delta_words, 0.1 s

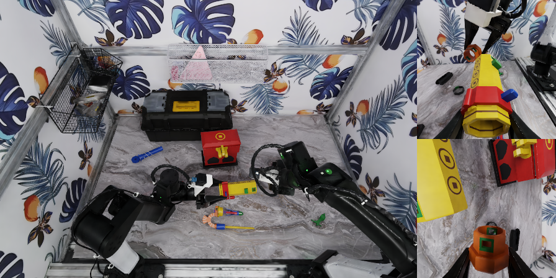R 211 690 390, -23 83 51, 14 -49 86, 43. L 43 723 355, 100 5 7, 6 8 -99, 48. Camera 900, 0 78 63, 100 0 0

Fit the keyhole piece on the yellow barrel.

R left 9 up 1 near 25 tipaway 8 ccw 15 tipright 5 close 43 L right 0 tipaway 0 close 11
